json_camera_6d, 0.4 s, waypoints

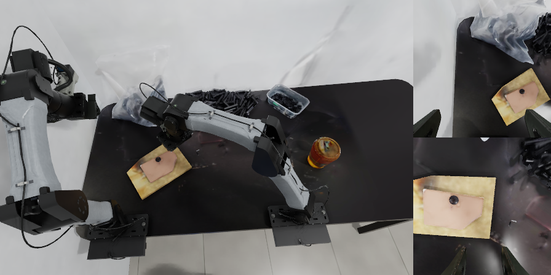R -111 14 811, -15 31 94, 75 -58 31, 40. L -369 -73 685, -1 8 100, 100 -10 2, 92. Camera 858, -1 -51 -86
{"right": {"position": [-0.111, 0.014, 0.811], "rotation": [-0.645, -0.751, 0.141, 0.749, -0.585, 0.312], "gripper": 0.040}, "left": {"position": [-0.369, -0.073, 0.685], "rotation": [-0.098, -0.992, 0.078, 0.995, -0.096, 0.018], "gripper": 0.092}}

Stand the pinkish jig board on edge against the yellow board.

{"right": {"position": [-0.174, 0.039, 0.833], "rotation": [-0.711, -0.694, 0.115, 0.680, -0.635, 0.367], "gripper": 0.040}, "left": {"position": [-0.369, -0.073, 0.685], "rotation": [-0.098, -0.992, 0.078, 0.995, -0.096, 0.018], "gripper": 0.092}}
